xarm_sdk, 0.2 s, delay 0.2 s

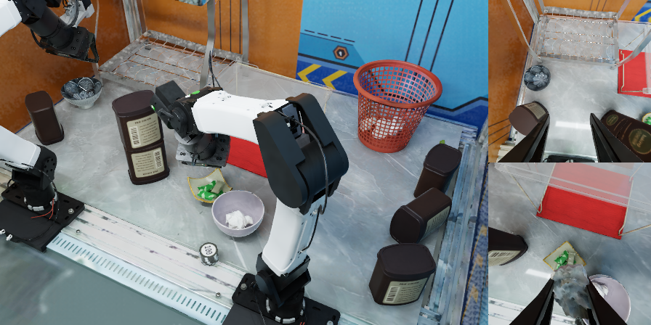R 187 -44 132, 51 10 -85, 24 -97 3, 39. L 260 334 252, 58 5 -81, 9 -100 0, 57. Camera -437 -434 807, 66 32 -68, 44 -90 0
right.set_servo_cartesian([187.5, -43.8, 131.7, 177.7, -31.5, 15.4])
right.set_gripper_position(350)
left.set_servo_cartesian([259.6, 333.9, 252.1, -179.8, -35.4, 4.8])
left.set_gripper_position(510)

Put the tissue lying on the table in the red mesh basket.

right.set_servo_cartesian([224.7, -66.7, 165.6, 182.5, -32.3, 9.8])
right.set_gripper_position(0)
left.set_servo_cartesian([259.4, 333.8, 252.2, -179.8, -35.4, 4.7])
left.set_gripper_position(513)
